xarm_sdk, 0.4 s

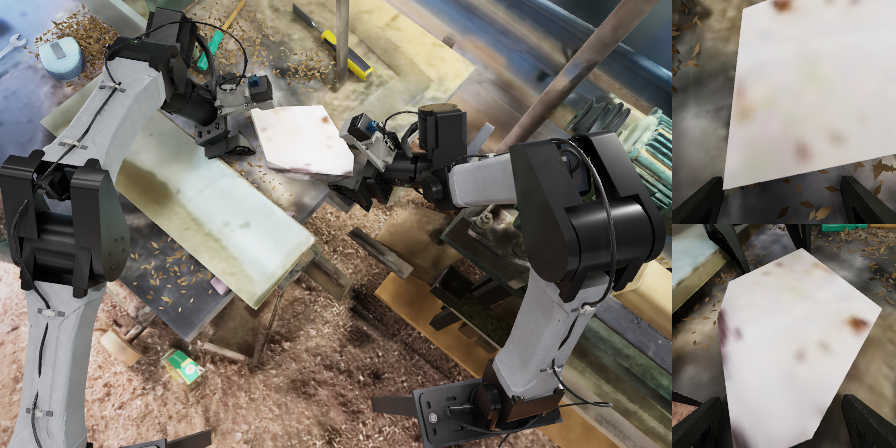R 415 -142 13, 45 73 -52, 85 -53 -2, 87. L 504 13 16, 0 -62 -78, -100 5 -5, 84. Camera 57 1 729, 33 -14 -93, -17 -98 9
right.set_servo_cartesian([415.4, -142.1, 13.1, -178.3, -58.6, 56.6])
right.set_gripper_position(806)
left.set_servo_cartesian([503.7, 12.6, 15.8, -176.4, -38.5, -95.3])
left.set_gripper_position(772)

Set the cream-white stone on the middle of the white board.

right.set_servo_cartesian([420.5, -141.8, 14.2, -179.6, -58.2, 57.2])
right.set_gripper_position(800)
left.set_servo_cartesian([499.9, 8.7, 17.4, -176.4, -38.3, -95.7])
